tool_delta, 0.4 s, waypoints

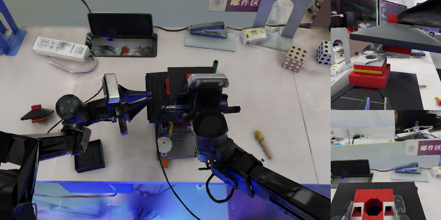R 62 589 393, -10 16 98, 99 11 8, 39. L -55 665 405, 96 -12 24, 24 1 -97, 18. Camera 862, -1 88 48, 100 1 0

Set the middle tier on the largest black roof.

R497500502500501502488 L500500500500500500499
